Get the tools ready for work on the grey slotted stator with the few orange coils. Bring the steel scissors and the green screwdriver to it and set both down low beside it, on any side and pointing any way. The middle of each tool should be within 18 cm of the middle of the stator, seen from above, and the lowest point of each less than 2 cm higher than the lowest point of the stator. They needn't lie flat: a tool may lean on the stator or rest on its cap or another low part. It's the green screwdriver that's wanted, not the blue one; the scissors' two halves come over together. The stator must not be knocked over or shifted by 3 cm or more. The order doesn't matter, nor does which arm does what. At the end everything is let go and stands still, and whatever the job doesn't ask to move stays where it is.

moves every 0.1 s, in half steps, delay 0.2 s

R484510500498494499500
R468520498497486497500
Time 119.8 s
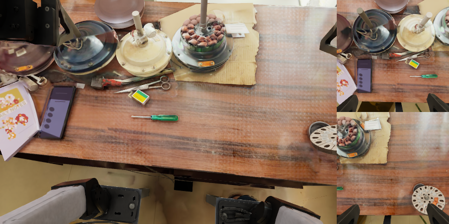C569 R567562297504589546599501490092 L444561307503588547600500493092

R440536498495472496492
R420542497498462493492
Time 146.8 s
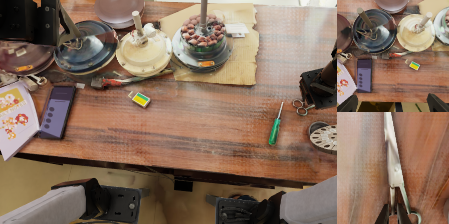C569 R595635305520598502515499401013 L444561307503588547600500493092

R500416503
R501396506
R499384502
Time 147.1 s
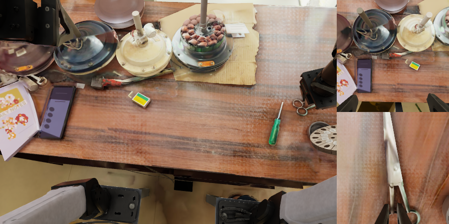C569 R595633305520598501515498401013 L444561307503588547600500493092

R495400493
R490418487
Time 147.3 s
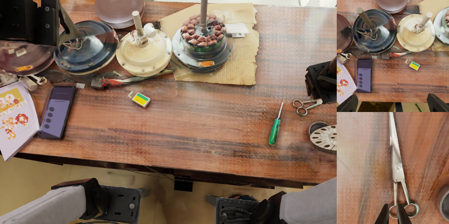C569 R597625307521598504515500401013 L444561307503588547600500493092

R490444484
R490458487
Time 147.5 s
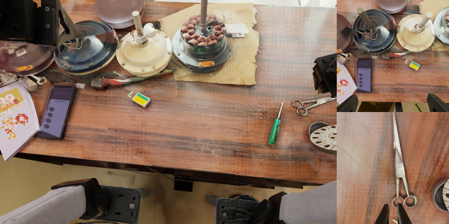C569 R597620308521598504515501401013 L444561307503588547600500493092

R493464489
R494464495
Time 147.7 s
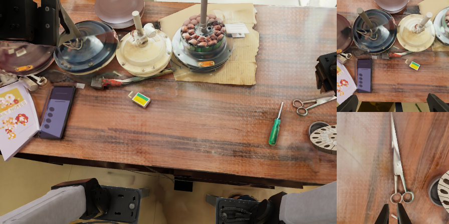C569 R596619307520598502515499401013 L444561307503588547600500493092

R497464497
R497464500
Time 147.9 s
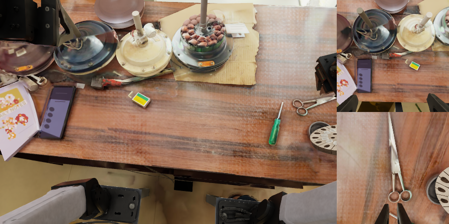C569 R596619306520598501515498401013 L444561307503588547600500493092

R498468499
R498480499
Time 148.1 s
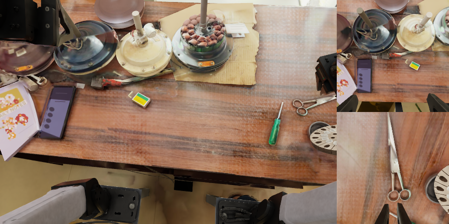C569 R596617306520598501515498401013 L444561307503588547600500493092

R497494497
hold
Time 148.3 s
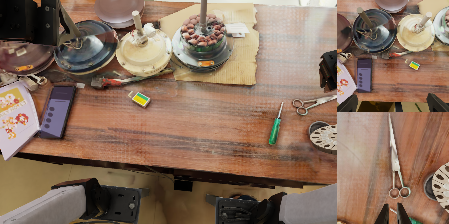C569 R596615306521598503515500401013 L444561307503588547600500493092

hold
hold
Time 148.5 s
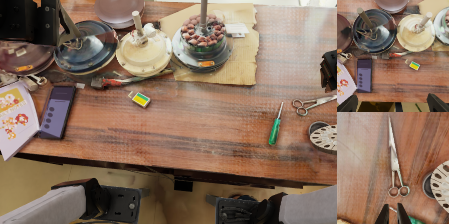C569 R596614305520598503515499401013 L444561307503588547600500493092

hold
hold
